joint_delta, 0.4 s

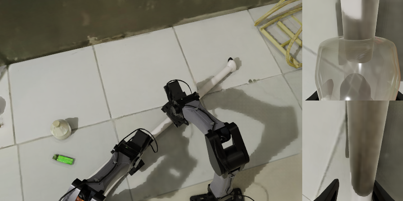R joints 15 102 66 -37 1 73, 364 -118 41, 28 7 -96, -81 -52 -27, 52. L joints -41 81 42 -40 -15 18, 220 96 28, 30 9 -95, -79 -53 -30, 74. Camera -104 52 1204, 43 -7 -90, -16 -99 0

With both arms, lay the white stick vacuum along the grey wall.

R497516489505498487448 L511501507498521517458
